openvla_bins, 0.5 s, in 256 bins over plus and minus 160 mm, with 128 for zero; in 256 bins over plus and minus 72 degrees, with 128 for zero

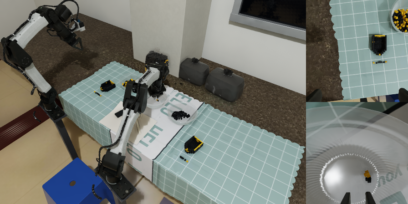R 17 -29 1304, -3 56 83, 93 -30 23, 18. L -443 -329 1238, 33 43 84, 71 47 -53, 94. Camera 921, 0 -73 -69

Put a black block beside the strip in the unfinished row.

128 128 128 128 128 128 49 128 128 128 128 128 128 255
